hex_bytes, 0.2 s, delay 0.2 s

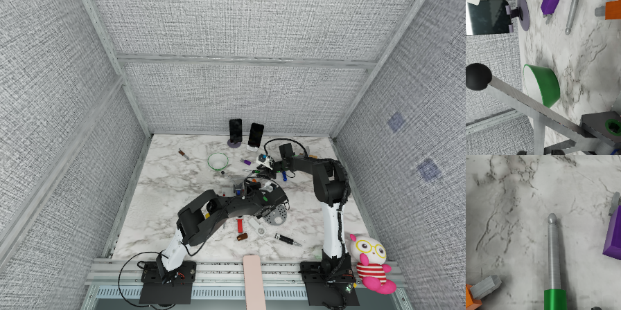R 160 868 567, -79 60 13, 17 0 99, 41. L 78 773 441, -31 41 86, 3 90 -42, 16. Camera 882, 2 79 62, 100 -2 0

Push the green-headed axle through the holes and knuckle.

800800800800800800A36800800800800800800D9A
